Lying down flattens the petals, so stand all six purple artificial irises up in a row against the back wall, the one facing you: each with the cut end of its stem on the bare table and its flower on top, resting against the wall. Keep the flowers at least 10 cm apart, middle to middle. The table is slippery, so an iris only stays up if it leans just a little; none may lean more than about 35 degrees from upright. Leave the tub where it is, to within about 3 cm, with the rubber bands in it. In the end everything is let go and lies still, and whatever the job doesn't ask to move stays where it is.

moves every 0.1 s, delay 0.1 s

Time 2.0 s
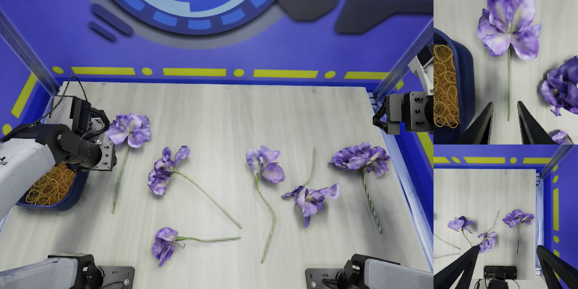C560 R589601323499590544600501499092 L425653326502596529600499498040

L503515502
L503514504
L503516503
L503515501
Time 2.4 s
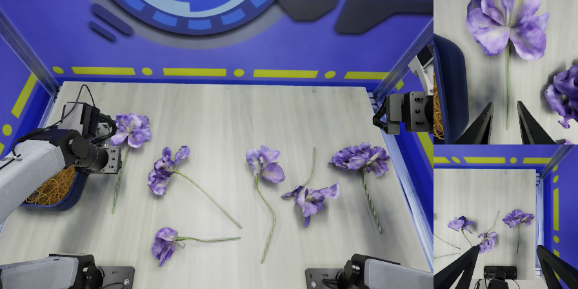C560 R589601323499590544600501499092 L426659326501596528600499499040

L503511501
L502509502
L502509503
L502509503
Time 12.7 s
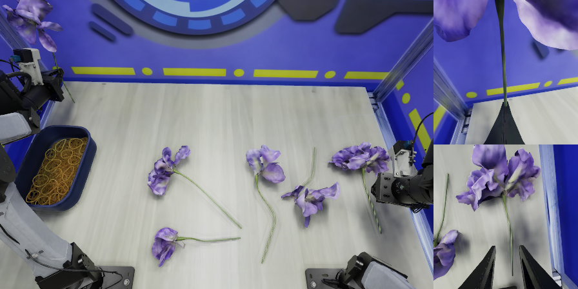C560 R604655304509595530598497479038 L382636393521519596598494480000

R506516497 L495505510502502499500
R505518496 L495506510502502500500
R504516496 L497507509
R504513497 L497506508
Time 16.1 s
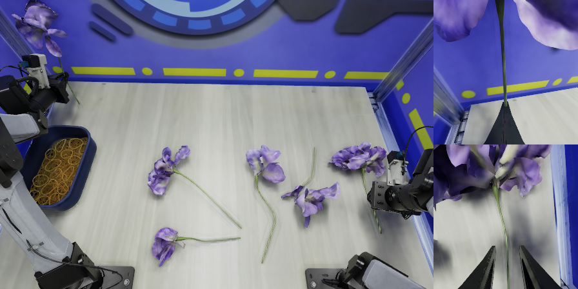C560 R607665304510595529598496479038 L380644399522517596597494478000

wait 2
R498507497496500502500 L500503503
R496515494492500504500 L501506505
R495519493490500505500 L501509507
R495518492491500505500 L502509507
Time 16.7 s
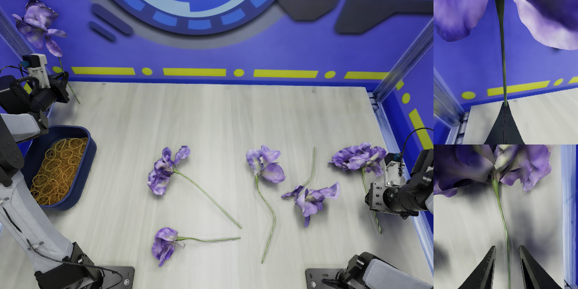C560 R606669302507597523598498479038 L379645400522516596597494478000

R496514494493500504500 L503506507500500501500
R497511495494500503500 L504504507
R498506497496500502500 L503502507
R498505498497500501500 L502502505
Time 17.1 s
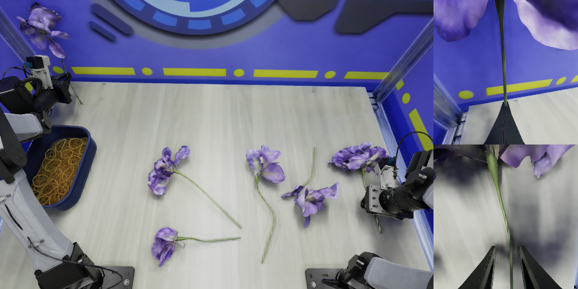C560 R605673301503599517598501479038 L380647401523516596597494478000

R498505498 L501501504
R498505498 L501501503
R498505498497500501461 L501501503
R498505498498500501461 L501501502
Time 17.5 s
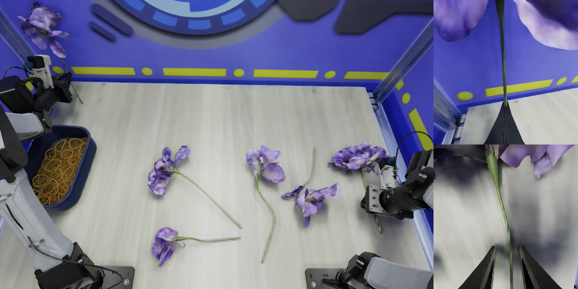C560 R605673301503599517598501479026 L380647402523516596597494477000

R497505496497500502487 L501501502
R496504496497500502500 L500501502
R497497498500500500500
R498490500502500499500
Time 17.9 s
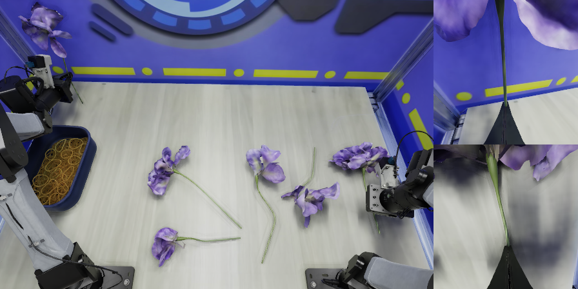C560 R606673301503599517598500479002 L380647402524516596597494477000

R498481500
R499475501
R502475506503500498498
R505474511504500497498
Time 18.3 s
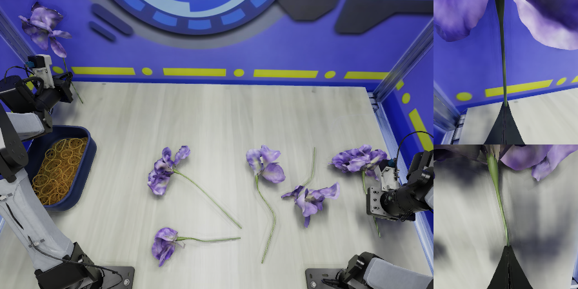C560 R604670298502599514598501479002 L380647402524516596597494477000

R505475510504500497498
R504476509504500498498
R505477509504500497498
R505478510504500497498
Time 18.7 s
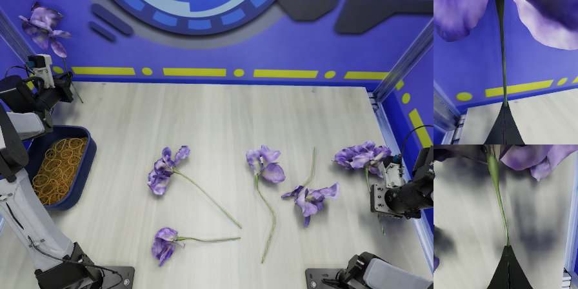C560 R604666299502599514598501479002 L380647402523516596597494478000

R504479509504500498498
R504479508504500498498
R504481508504500498498
R504483509504500497498
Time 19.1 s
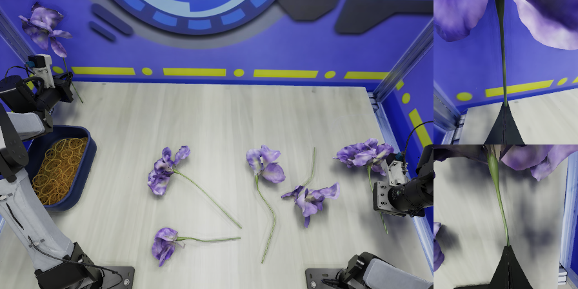C560 R604663299502599514598501479002 L380647402523516596597494478000

R504486508504500497498
R503487508504500497498
R503487507504500498498
R503487507504500498498
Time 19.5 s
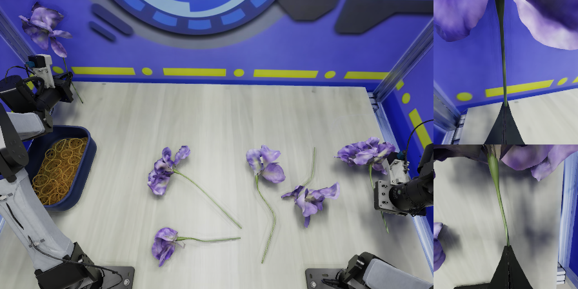C560 R604662299502599515598501479002 L380647402523516596597495478000

R503488507503500498498
R503488507503500498498
R503488507503500498498
R503488507503500498498
R503488507504500498498
R503488507503500498498
R503488507503500498498
R503488507503500498498
R503488508504500498498
R503488508504500498498
R503488508503500498498
R503488507503500498498
R503488507503500498498
R503488507504500498498
R503488507503500498498
R503488507503500498498
R503488507503500498498
R503488507503500498498
R503488508504500498498
R503490507503500498498
R502492505503500498498
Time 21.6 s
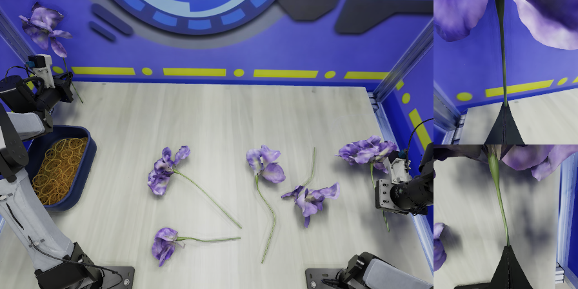C560 R605661299503599515598501479002 L380647403523516596597495478000

R502492505503500498498
R504486519505500498498 L501501502
R506481533507500498498 L501503504
R506481536508500499498 L501503505
R505486540512501499498 L501503504
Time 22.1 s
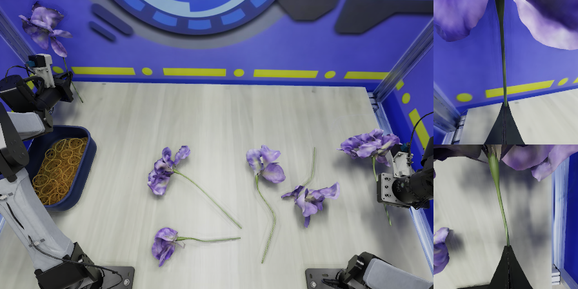C560 R606658304504598519598500479002 L380647403523516596597495477000

R504489543516501499498 L501503502
R501490538515500500498 L501503501
R499490538517500501498 L501503500498500500520
R499491543520499501498 L501503500498500500520
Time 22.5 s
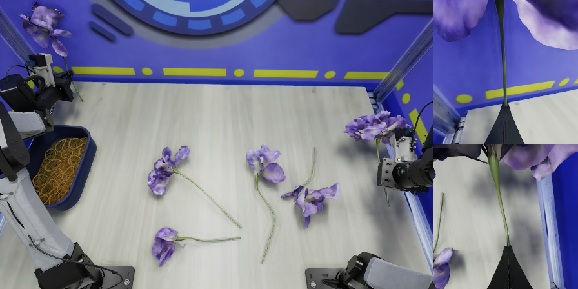C560 R609656316509594534598498479002 L380647404523516596597495477004

R496495531514499503498 L501502500499500500513
R492502527512499504498 L501499500500500500515
R493504533515499503498 L501499500500500500514
R492504526512499504498 L501499500500500500506
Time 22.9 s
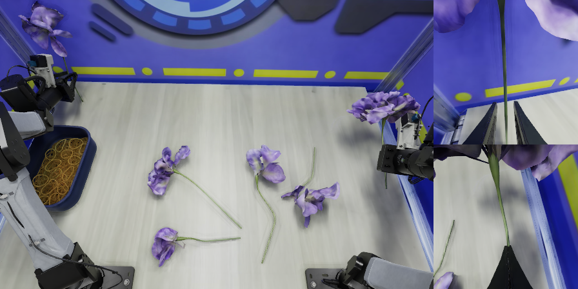C560 R612652330513583554598499479002 L380648404523517596597494478031

R491507524511498505498 L500498497500500500505
R493505531515498504498 L499498493500500500505
R492505525511498504498 L499498493
R490508524511498505498 L498497488
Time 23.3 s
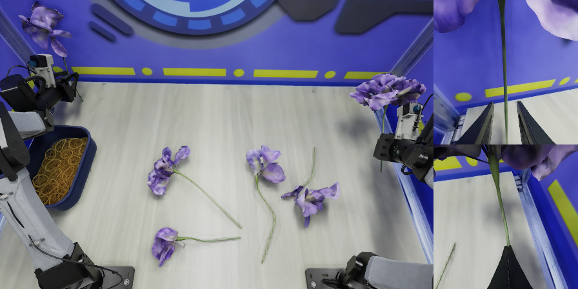C560 R614650341514572568598501479002 L380648404523517596597494478038

R492506532515498503498 L496497483
R491507524511498504498 L497496483
R490512523509498505498 L496488480
R493508531514498504498 L493481475
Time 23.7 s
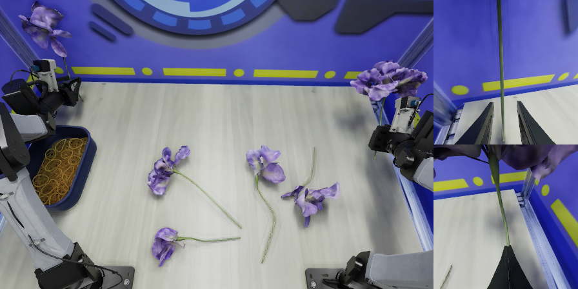C560 R615650351514558580598503480002 L381652401523520595597493478038

R492508525511498504498 L493477478503500501500
R491512524509498505498 L497470473504501501500
R494507531514498503498 L502467467504501501500
R494507526511497503498 L503470470503502501500
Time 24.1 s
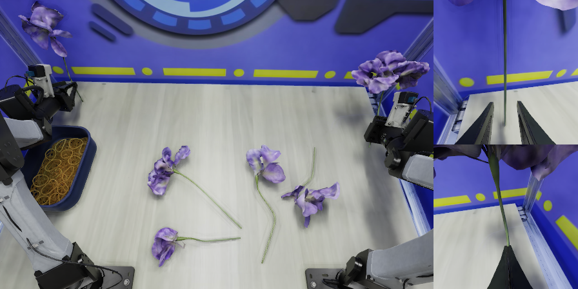C560 R616649361515542589598504482002 L379652395521520596598492480038

R494509525509497504498 L509470468502501501500
R495498530513497502498 L517473463500499500500
R496495535515497501498 L521476460498499500500
R495498534514498502498 L522476462496496499500
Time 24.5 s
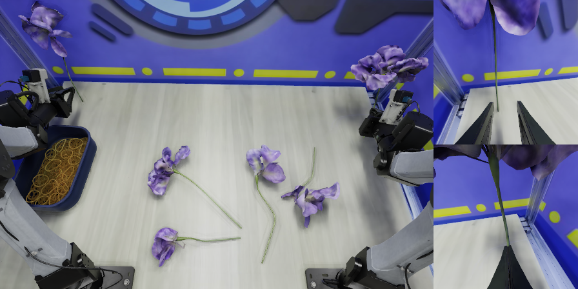C560 R617651370514529595598506483002 L383647386521522595598491480038

R496499534514498502498 L524480463494493499500
R497499534514498502498 L529483463493492499500
R497500526510498502498 L523485473495493499500
R497501527508498502498 L521487474495492498500
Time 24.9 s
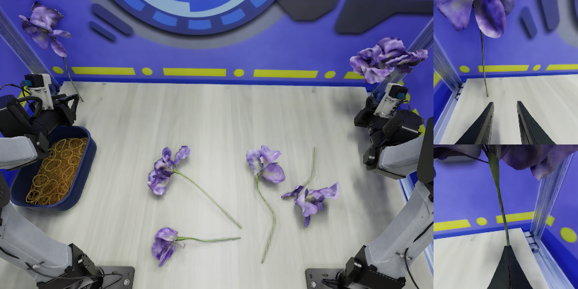C560 R617651380513513598599507486002 L392643375517529594598489485038

R497499531508498501498 L523491471492490497500
R497498536509499501498 L529492466490489496500
R497500527507499501498 L521489474495491498500
R498501523504500502498 L519490474495490497500
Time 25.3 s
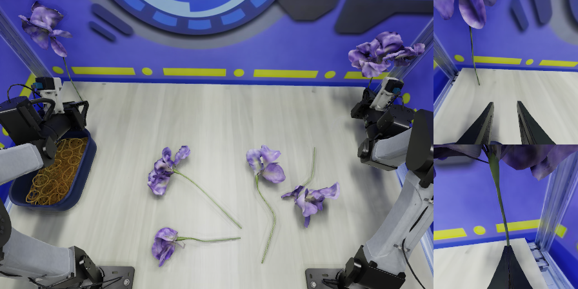C560 R618651389512504599599508488002 L401641367513539591599486493038

R499501523 L521497470491488496500
R499501526 L529498466490488495500
R497503520 L519492475495489497500
R496505516 L517495475494488497500
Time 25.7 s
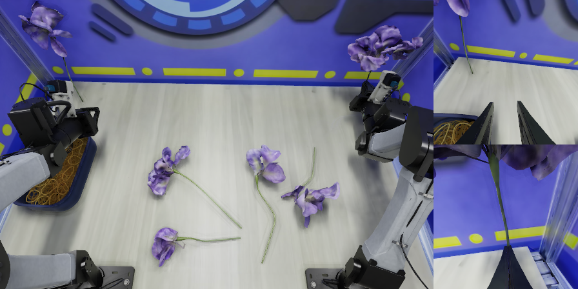C560 R619650396512501599599508488002 L411640360508548587598483501038

R497506514 L519501472491487496500
R497506515 L526500468491487496500
R496506512 L516496475495488497500
R495504509 L515497476495486496500
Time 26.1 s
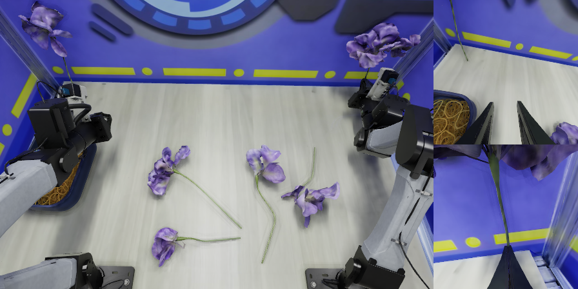C560 R619651399512501599599508488002 L421640352503558582598481509038

R495503506 L518501474492485496500
R496503506 L525497472492485495500
R496503506 L515488483498486496500
R496503505 L515481487501485495500
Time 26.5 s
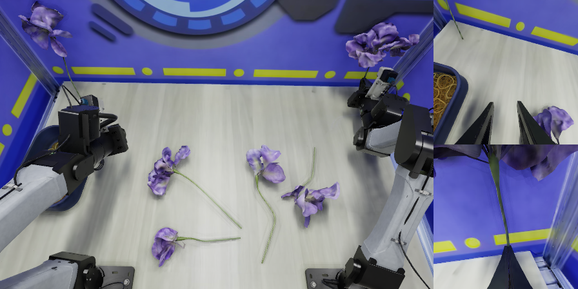C560 R619651400512501599599508488002 L431645343498570572597483519038

R495504505 L519484484498485495500
R495504505 L526487479496485495500
R495504505 L518486487500485495500
R495504505 L518489489499484494500
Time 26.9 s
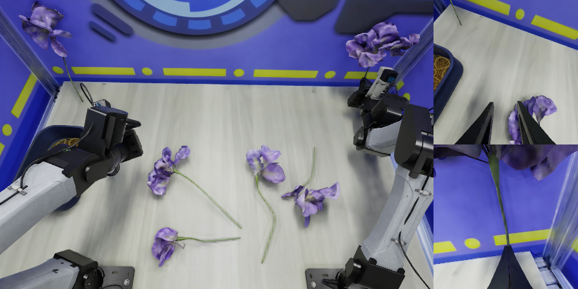C560 R619651400512501599599508488002 L441643336494576565595483528038

R495504505 L521495484495484495500
R496503504 L528496481494484494500
R499502502 L520494488498486494500
L520495489498485493500
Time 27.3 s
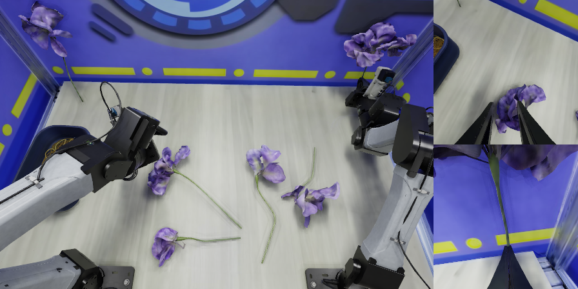C560 R617652401512502599599509488002 L450643330490582556592486538038

L524497485496485494500
L532499482494485494500
L523498487497486494500
L523499488497485493500
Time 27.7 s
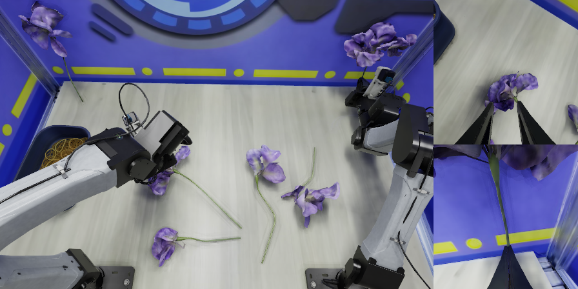C560 R618652401512501599599509488002 L460644324487587547588488547038

L526500484495485494500
L534503481492486494500
L526502485494487493500
L527504485494487492500
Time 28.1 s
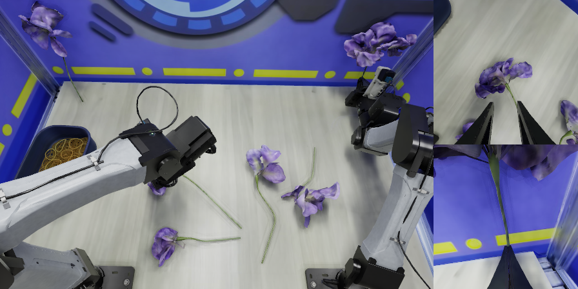C560 R618652401512501599599510488002 L470645319484591539582490556038

L530506482493488493500
L536509478491488493500
L526508482493490494500
L525509483494490495500
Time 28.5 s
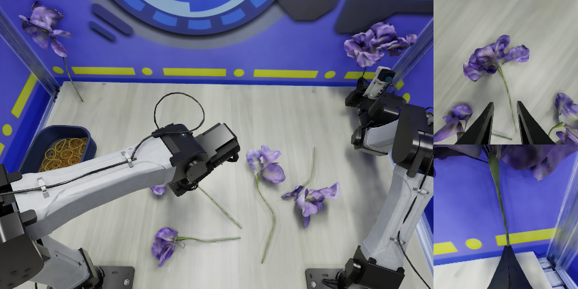C560 R618652401512501599599510488002 L480648314485594531577491563038

L525510483495492496500
L527512483496493496500
L517509487497494497500
L512508491498494497500
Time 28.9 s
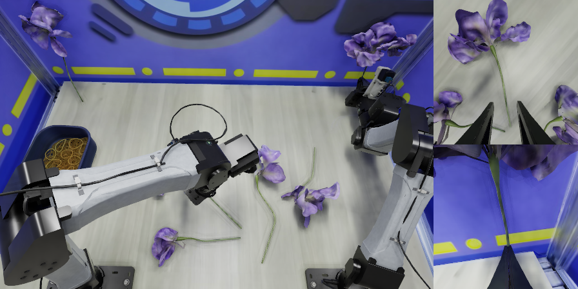C560 R618652401512501599599510488002 L489652309486596526574493567038

L510508494499495497500
L510510494499496498500
L510509495499497498500
L508507496499497498500
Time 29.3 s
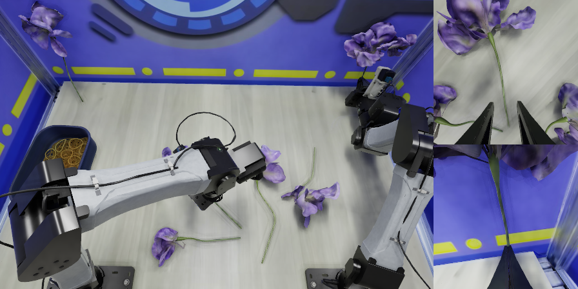C560 R618652401512501599599510488002 L491656308485596524572494569038

L506506498499497498500
L504506499499498498500
L503507499
L501508499
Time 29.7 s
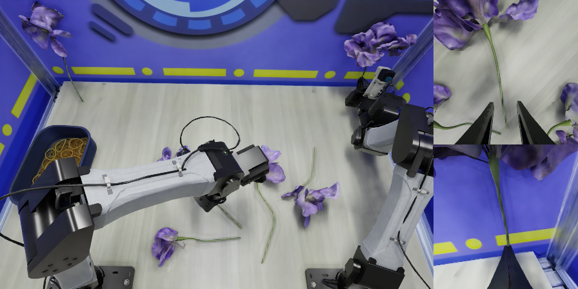C560 R618652401512501599599510488002 L493658308486596524572493569038

L499507498
L497506496
L496505496
L496504496
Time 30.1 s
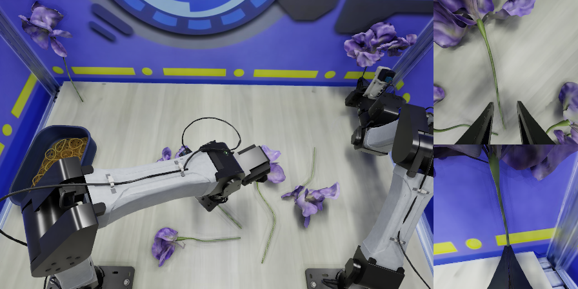C560 R618652401512501599599510488002 L495659308487596524572492569038

L496504496
L496504496
L496504496
L496504496
L495504496
L495504497
L497502498
L498501499
